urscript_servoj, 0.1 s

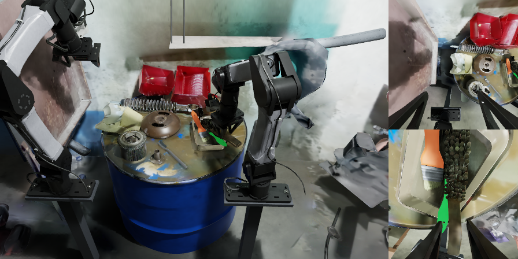R joints 20 86 54 -55 0 -17, 233 -218 69, 3 2 -100, 60 -80 0, 45. L joints -15 77 99 -85 -7 -14, 273 257 319, 46 0 -89, 1 -100 0, 92. Camera -614 -133 790, 77 3 -64, 3 -100 0
servoj([0.3512, 1.4995, 0.9388, -0.9598, 0.0027, -0.2894]) # right
rq_move(129) # right
servoj([-0.2693, 1.3392, 1.7350, -1.4869, -0.1156, -0.2498]) # left
rq_move(0) # left

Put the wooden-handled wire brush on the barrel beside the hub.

servoj([0.3572, 1.5268, 0.9325, -0.9599, 0.0124, -0.2835]) # right
rq_move(162) # right
